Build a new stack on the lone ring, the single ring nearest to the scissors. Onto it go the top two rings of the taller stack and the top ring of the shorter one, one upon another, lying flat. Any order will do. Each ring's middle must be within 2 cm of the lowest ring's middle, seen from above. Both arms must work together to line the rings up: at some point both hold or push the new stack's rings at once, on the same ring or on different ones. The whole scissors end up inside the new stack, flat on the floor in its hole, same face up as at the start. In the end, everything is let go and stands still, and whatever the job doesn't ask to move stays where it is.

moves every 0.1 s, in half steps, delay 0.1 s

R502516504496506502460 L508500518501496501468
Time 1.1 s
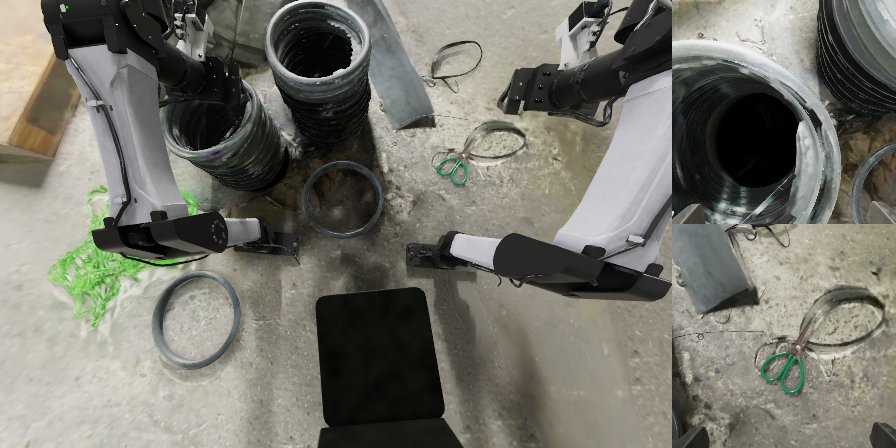C579 R590600330505588548599500489092 L438602343505589545600499491092

R506532508490510505460 L518500537503494500468
R515576519478524510470 L539500586507484501484
R523612531468536512490 L554496629513476501500
R529640539461546514495 L563486661520468502500
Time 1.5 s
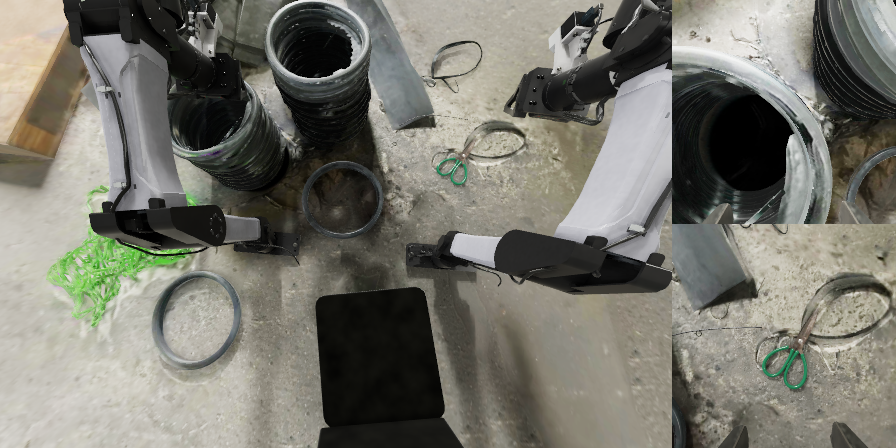C579 R592609331504593538598503481043 L445605351504590543600499493061

R532648545460550512500 L560482671523462501500
R532648545460554512500 L547478652526462501500
R531648544458556511500 L539476631523464501500
R526646534465550509500 L524476591518470500500
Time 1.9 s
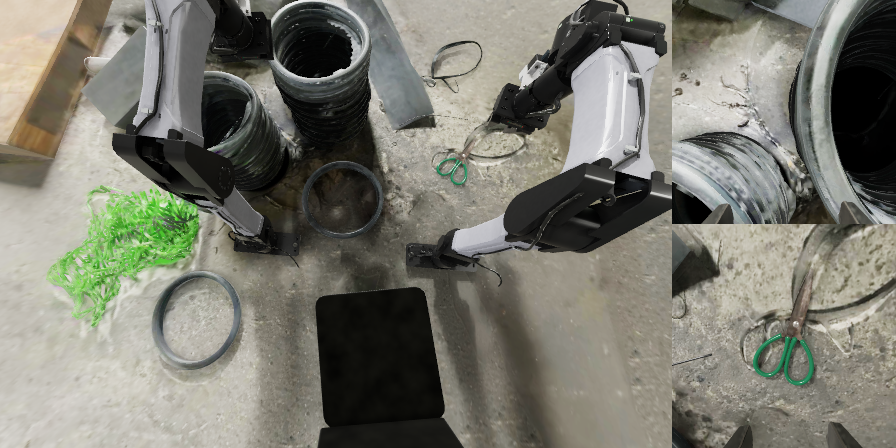C579 R595632337502599515592504460043 L454606373497588547600501504061

R521644524471544506500 L515476564516476501500
R516622512483530501500 L505484531510484501500
R513604509491518498500 L499486516507490501500
R509574505498510496500 L499490507506494502500
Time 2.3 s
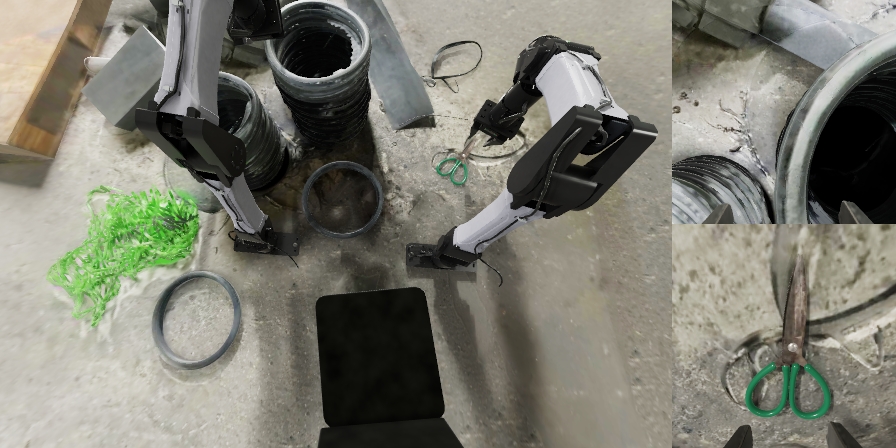C579 R597656341498600499582501443043 L457605383493585552599500514061

R510554506500506497500 L499490507506496502500
R510532504500504497500 L502490507
R508520500 L502490507
R505514491494504498500 L502490507
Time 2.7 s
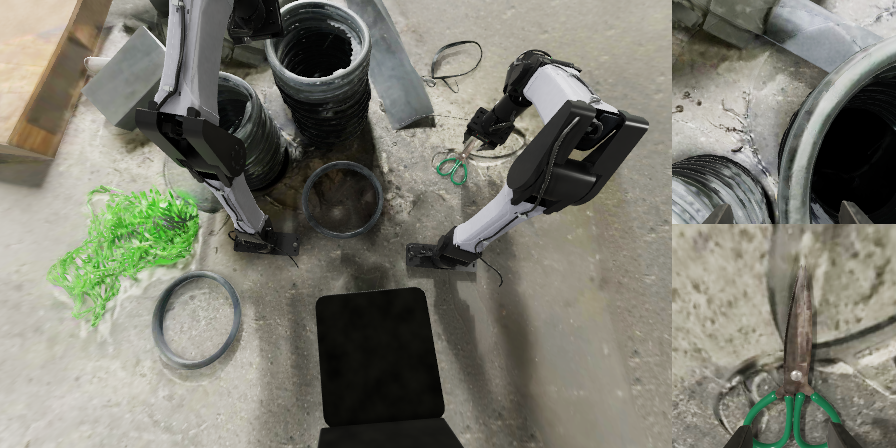C579 R598661343499600502581502442043 L457604383491585552599501515061

R503512487493504499500 L502492507
R502514486493504499500 L502492507
R503512484491502498500 L503494505
R502512486493502499500 L502496504
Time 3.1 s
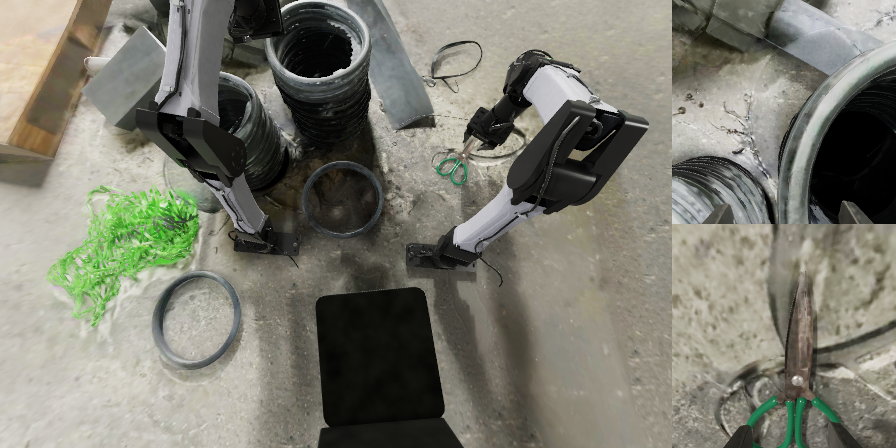C579 R598662343499600502581502441043 L457603383490584554599501516061

R502508489493502499500
R500504492 L500504503
R500502494 L499504501
R500498494 L500504500
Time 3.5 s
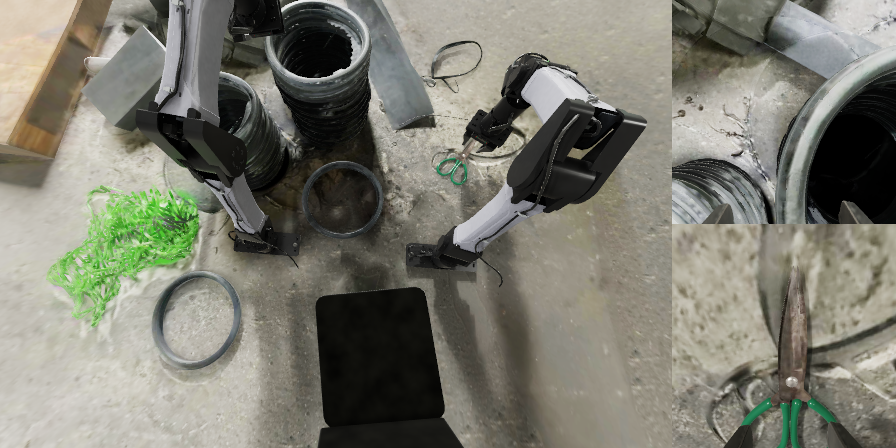C579 R599663342500600500580500441043 L457603384491584554599501516061

R498498496
R498496496
R498496496
R498496496
hold
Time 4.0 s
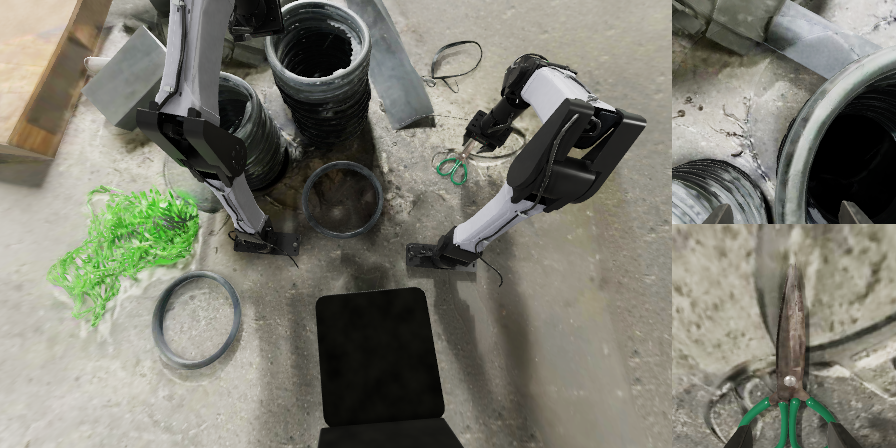C579 R599663342500600499580499441043 L457603384491584554599501516061

hold
R500498503
R502498504
R502496504
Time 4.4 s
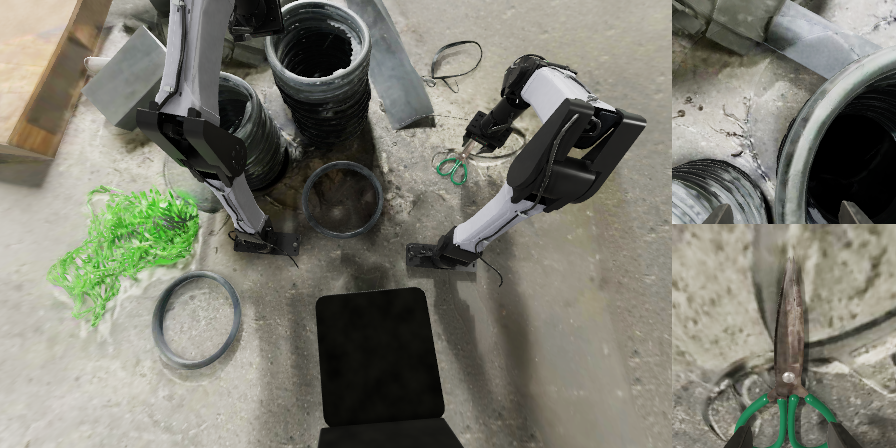C579 R598663341500600498580499441043 L457603384491584554599501516061

R506510508 L503522500
R509524514 L505542497
R512540516503502500500 L507554495
R515550522 L508536494
R514550523507502498500 L507500495514500496500
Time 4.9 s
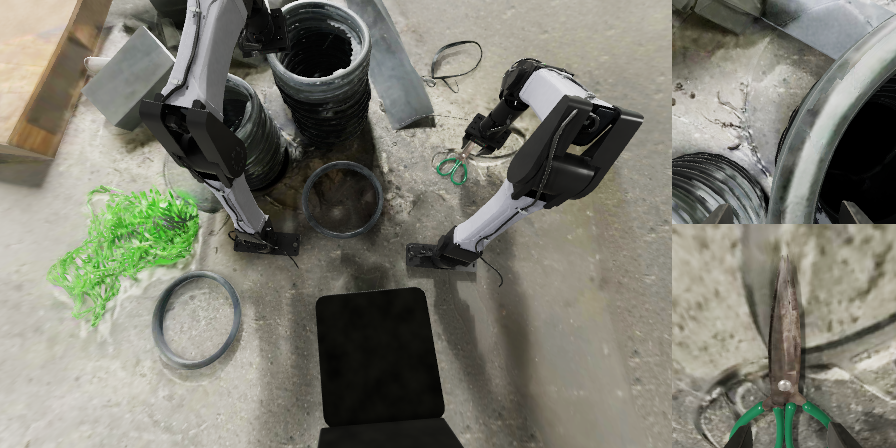C579 R600667342499600496580498440043 L457618384489588547599504515061

R510552519507500498500 L504482498517500496500
R504546514507500498500 L501470499517500496500
R502538510507498498500 L501470496513500498500
R502528510507498498500 L501470493510500498500
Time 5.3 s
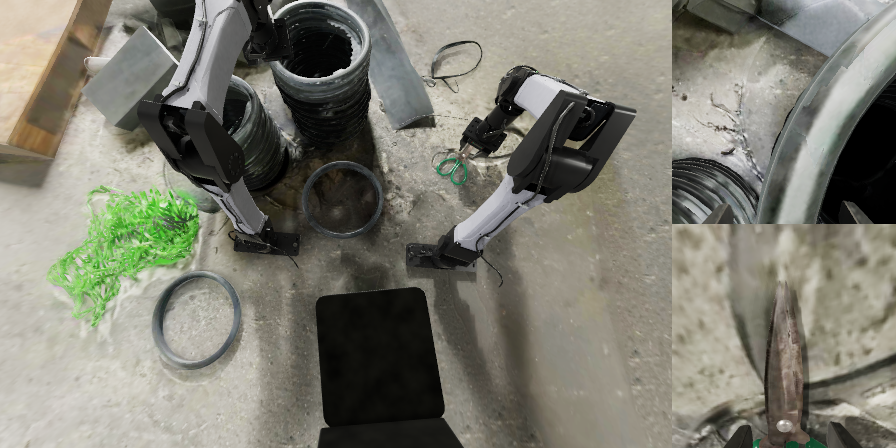C579 R600673343499600496579499439043 L458619384490586550599502515061

R502524510507498498500 L501470490508498497500
R502520510 L499472489507500498500
R502518507 L499472489507500498500
R500516506 L499474489507500498500
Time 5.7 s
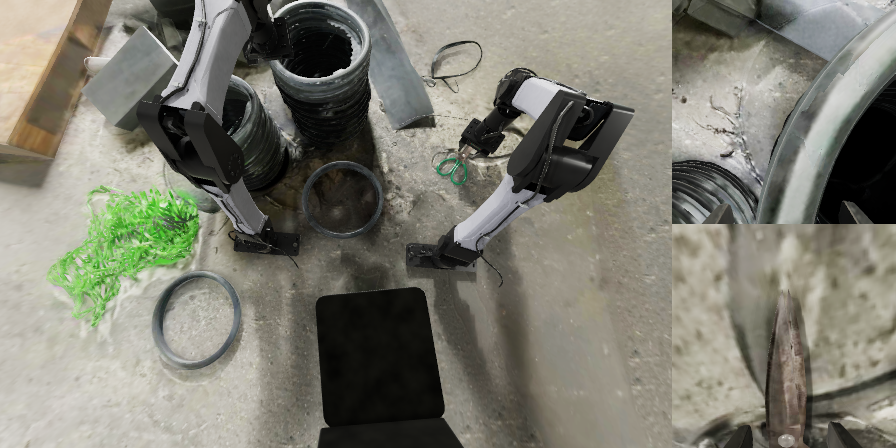C579 R601674343500600498579499439043 L458617384490585552599502516061

R500514506 L500484492
R499514504 L501496496
R500512503 L503506500
R500508503 L501508501
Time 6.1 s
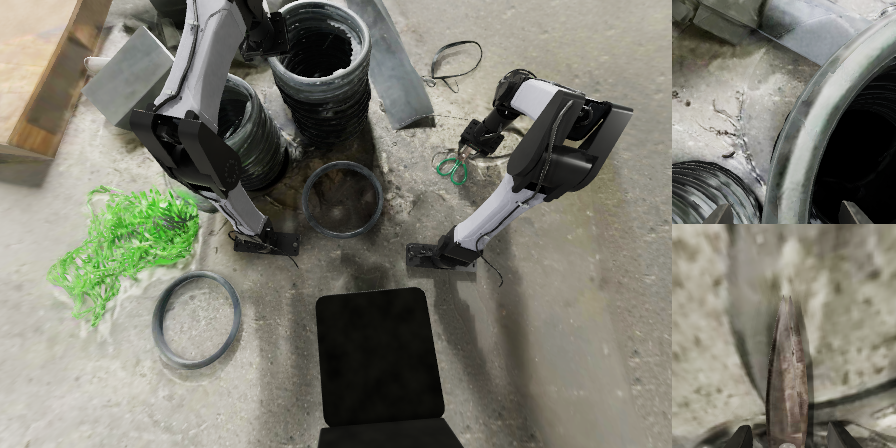C579 R601675343500600499579499439043 L458614383491584554599500516061

R500504503 L500508503
L499506501
L499506501
L499506501
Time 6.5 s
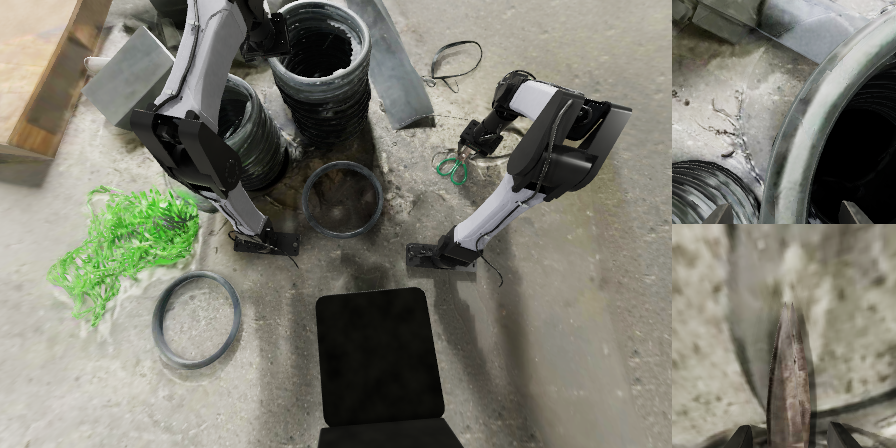C579 R601676344500600500579500439043 L458614383491584554599500515061

L499504501
L500506503
L500504503
R499500499499500501460 L499506501499500501460
R499502499499500501460 L499506501499500501460
R497502500499500501472 L499506501499500501460
R497502500499500501472 L499506501499500501476
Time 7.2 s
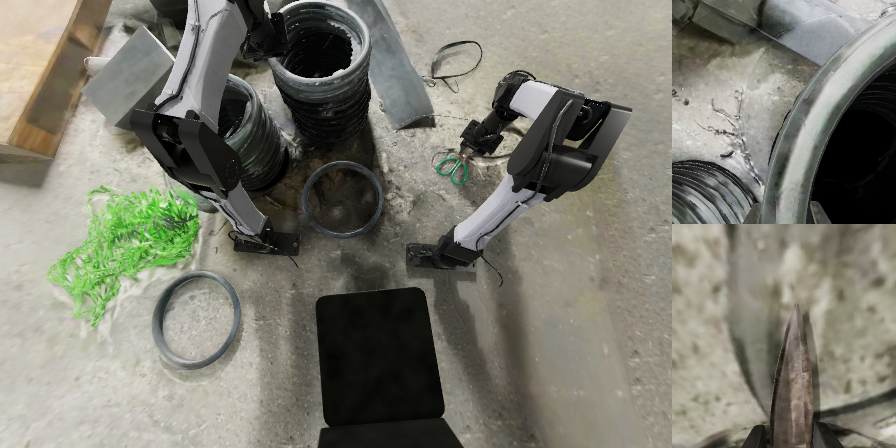C579 R601676344500600500580499439028 L458614383491583554599500517023

R497502500499500501472 L500506500497502500478
L500506500497502500478
R497490500 L500496500497502500478
R497480500 L500484500
R497452500 L500458500
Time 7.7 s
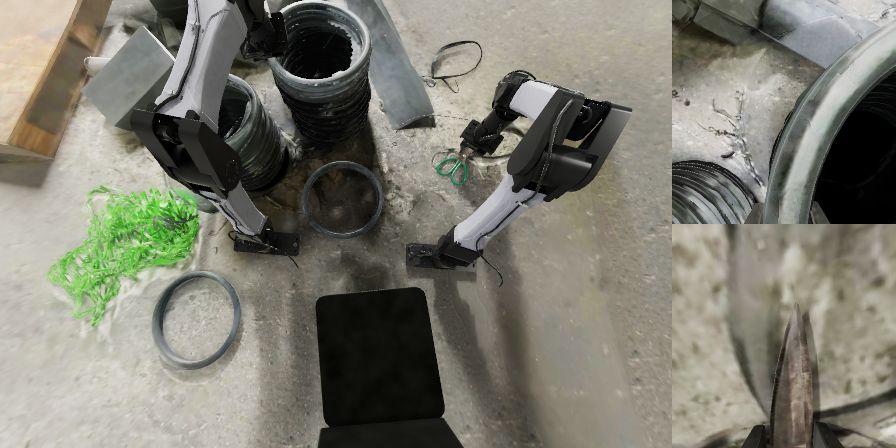C579 R601676344500600500580499439028 L458614383491583554599500517023

R497424500 L501432499
R499412501 L501424496
R499412501 L501422493
R497428497 L499436489507498495490
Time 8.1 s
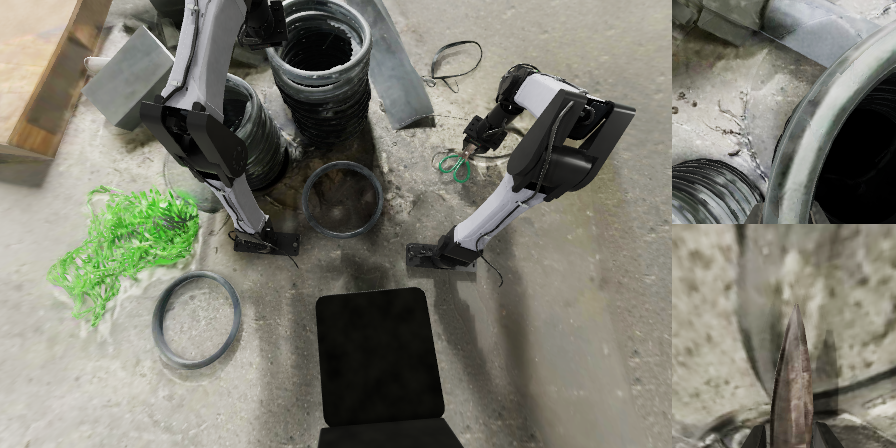C579 R601671345500600497580499440028 L458609385489585551599504515023

R495440493 L501452490507498495490
R497444497 L501466493505498494490
R499446501507500498490 L503466497508498494490
R499446504510500498490 L503462503512498492490
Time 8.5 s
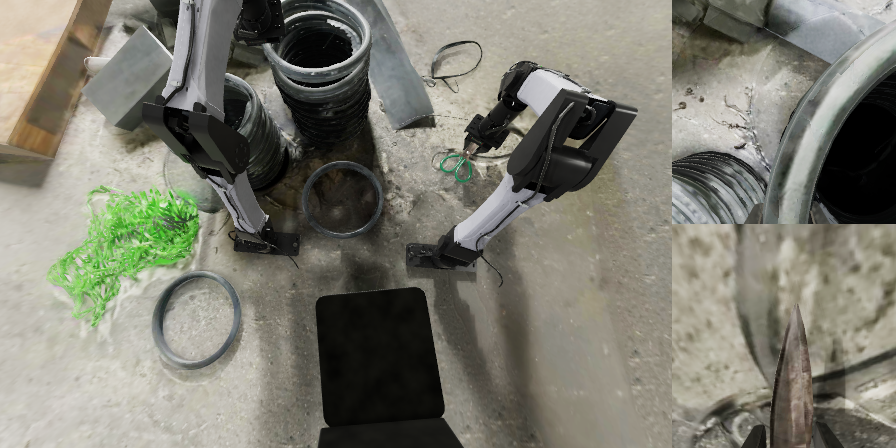C579 R601670343499600495580498440028 L458608383488587548599505515023

R499446507510500498490 L504458504514498491490
R500450508510500498490 L504460504512498492490
R502466507507502498490 L506466502512498492490
R500486500 L504482498505498494490
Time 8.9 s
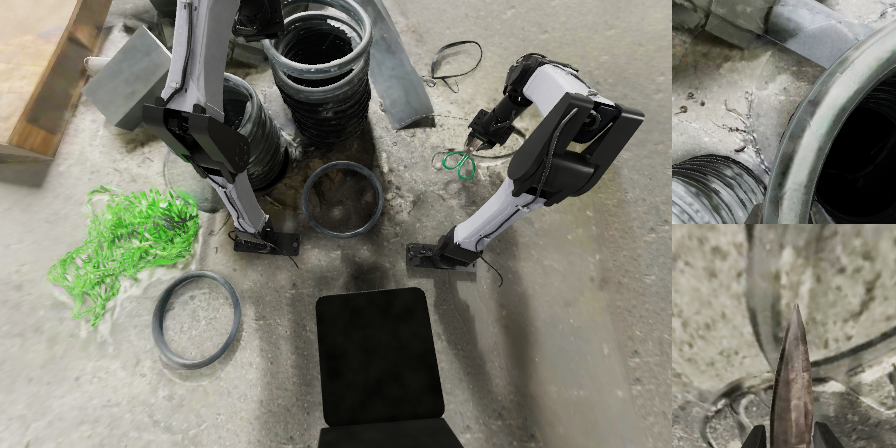C579 R601663344500600499580499440028 L458604384489585552599504515023

R498502496 L503492497
R497506497 L503492497
R499506499 L503492497
R500506500 L503494497
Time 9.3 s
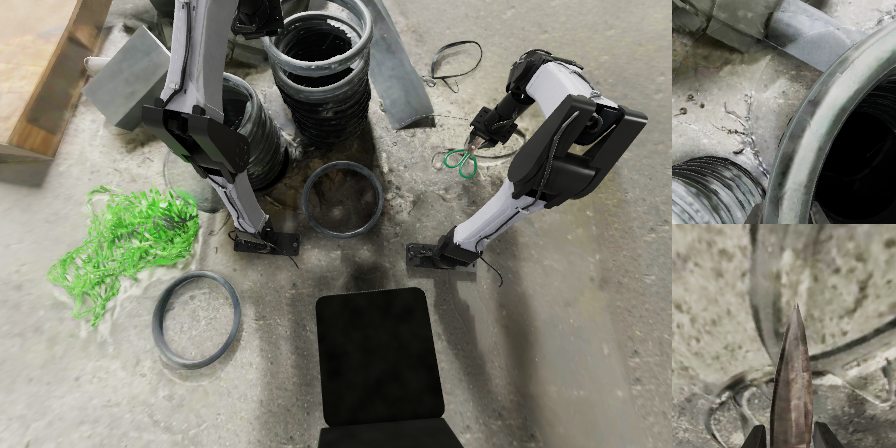C579 R601662344500600499580499440028 L458603384489584552599503516023

R500506500 L503494497
R500506500 L503494497
R499506501 L501494499
R499506501 L501496499
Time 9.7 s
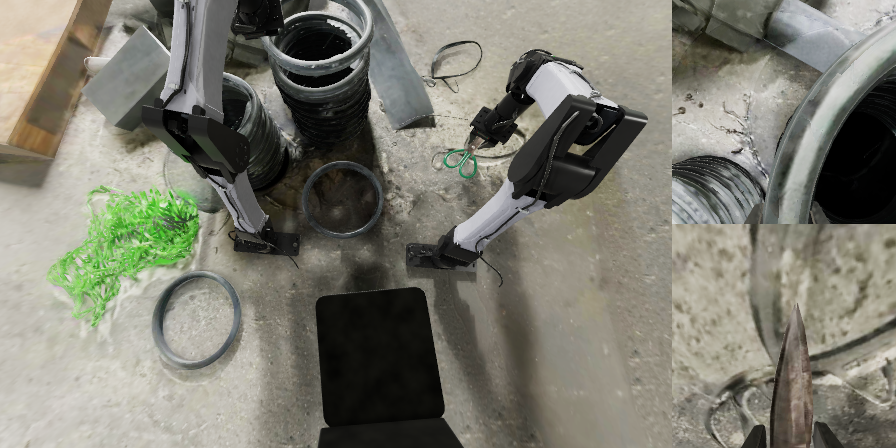C579 R601662344500600499580499440028 L458603384490584553599502516023

R500506500
R500506500
R500506500
R478504494500498500490
R460504488500496500490
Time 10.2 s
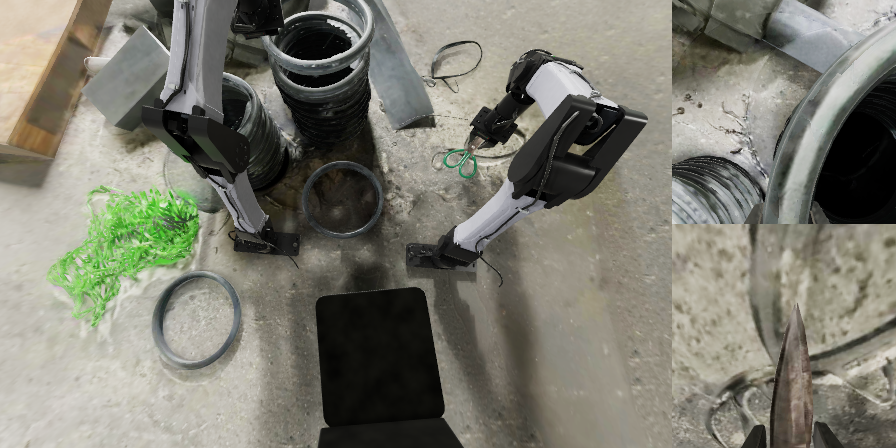C579 R601663344500600499579499439028 L458603384490584553599502516023

R412502470500490500490
R372492464504486498490
R346482459508484497490
R340482460510486498490
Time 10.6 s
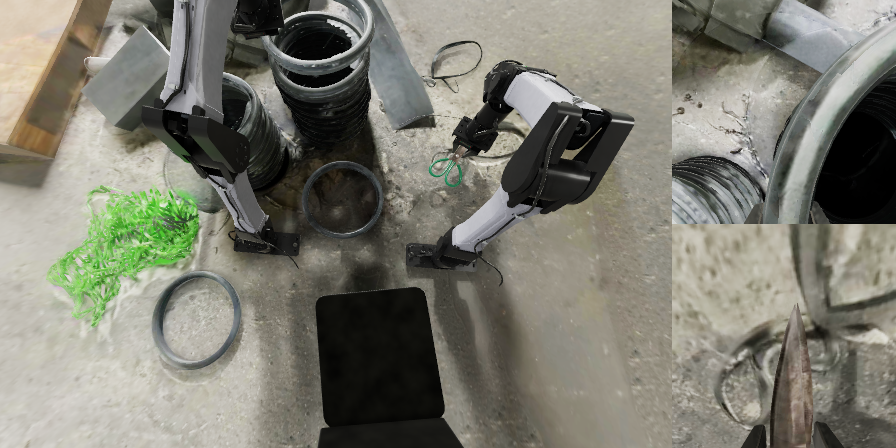C579 R582664336500600495584497447028 L458603384490584553599502516023

R342488458510490498490
R343494457508492500490
R342494455506494500490
R342494455507496501490
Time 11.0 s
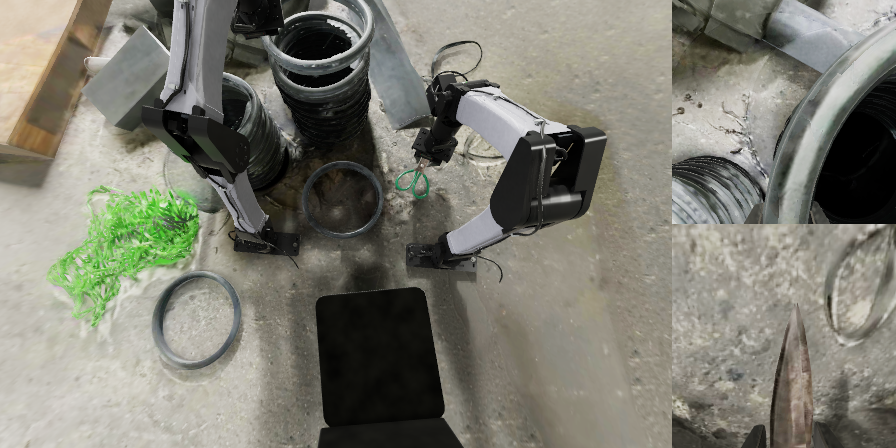C579 R555663328501600497591497458028 L458603384490584553599502516023

R343494454507496501490
R341494453506498502490
R340492457506498502490
R334492464506498502490
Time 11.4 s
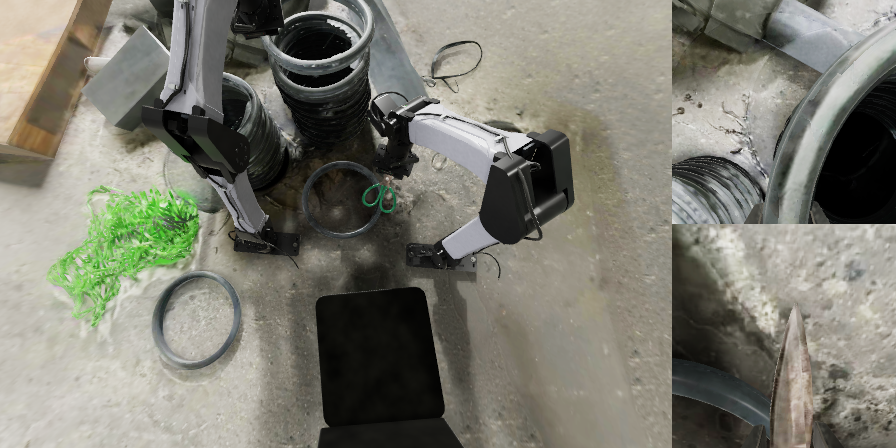C579 R528662318501600499594498467028 L458603384490584553599502516023

R341504465501498501490
R352516459500498500490
R409540473
R457560488500506497490
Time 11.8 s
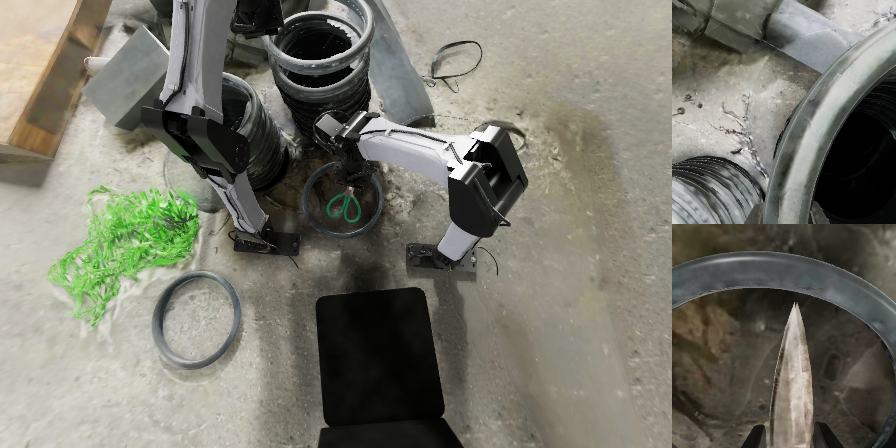C579 R503664311500600499596500473028 L458603383490584553599502516023

R489560503500506497490
R498560511
R499552510
R500544508
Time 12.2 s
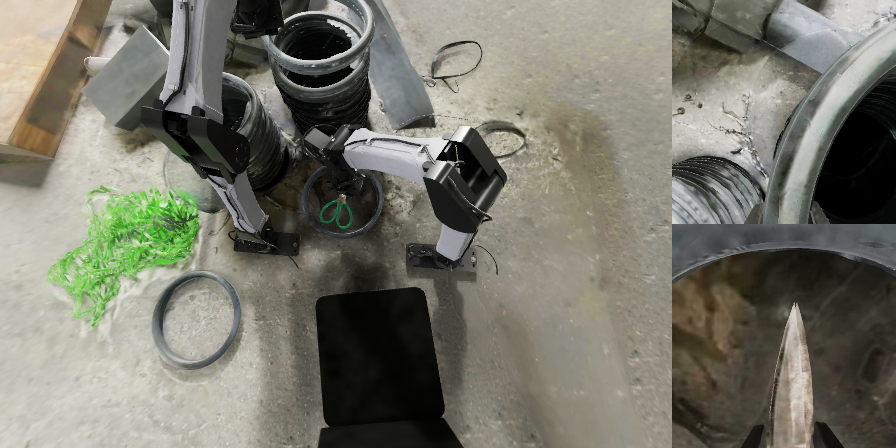C579 R502671310501600498596499471028 L458603383490584553599502516023

R500536508
R502532507
R502526507
R505524507
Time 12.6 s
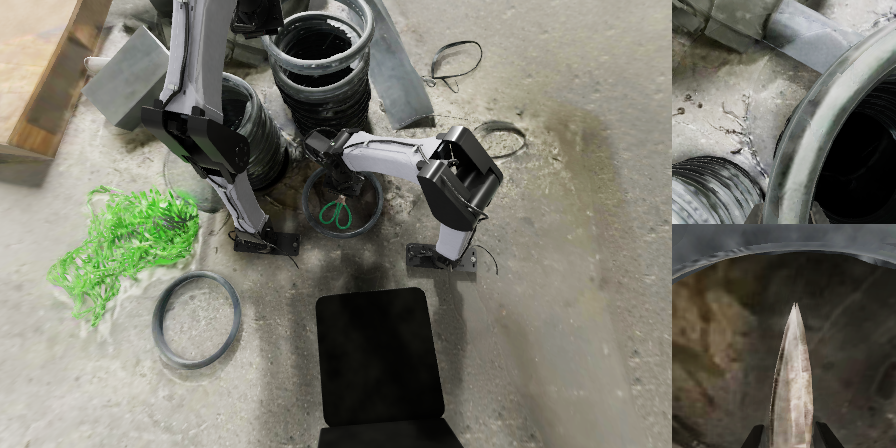C579 R501673311500600499596500471028 L458603383490584553599502516023

R506520505
R506520505
R507520504
R507520504
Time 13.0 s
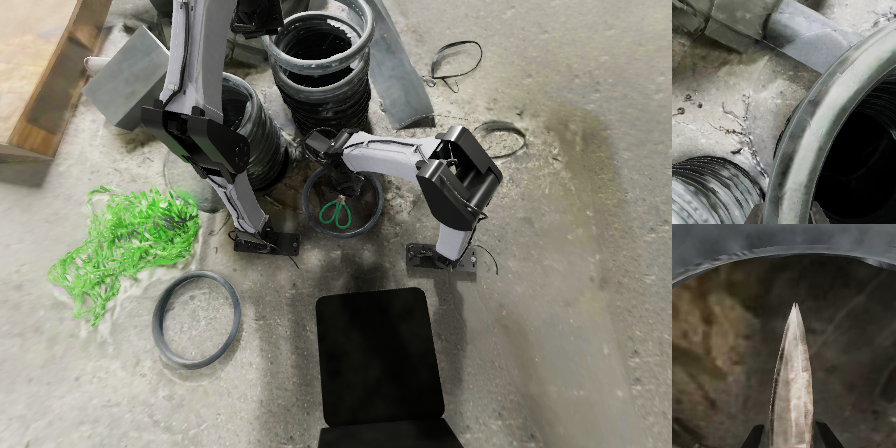C579 R501673311499600499596500471028 L458603383490584553599502516023

R506518502
R506510502
R502504504
hold
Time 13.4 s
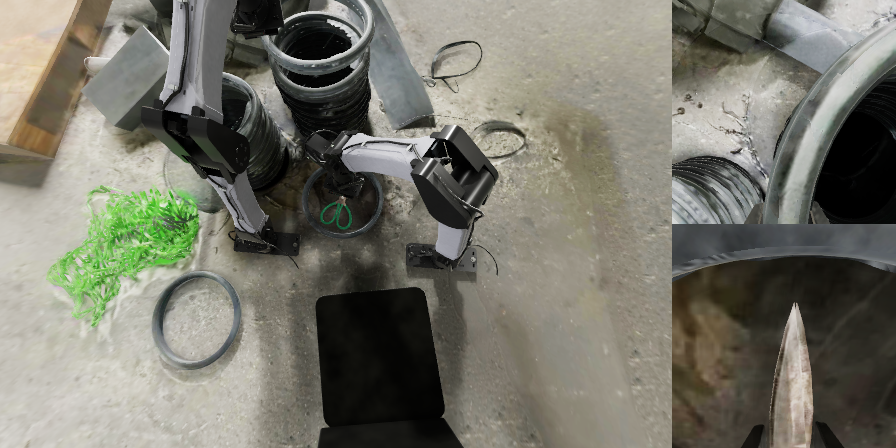C579 R502676311501600498596499471028 L458603383490584553599502516023

hold
hold
hold
hold
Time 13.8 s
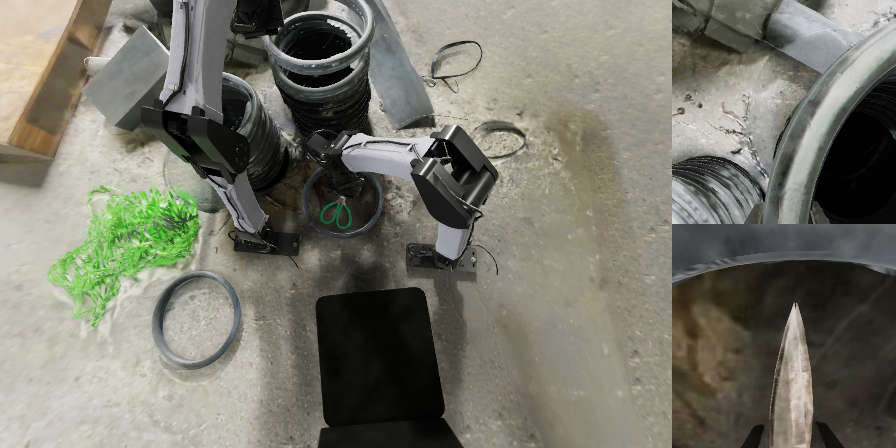C579 R502676311501600499596499471028 L458603383490584553599502516023

hold
hold
hold
R500498500500500500520
R500498500500500500520
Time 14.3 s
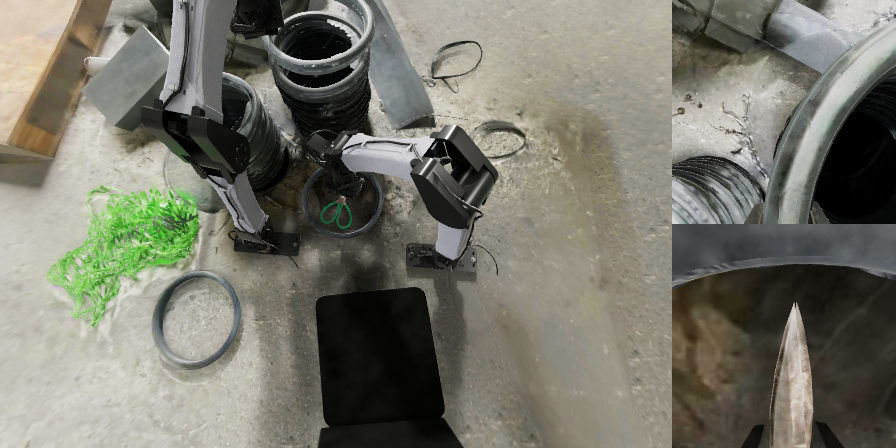C579 R502676312501600499596499471029 L458603383490584553599502516023

R500498500500500500518
hold
R500480500
R500462500
R506412500
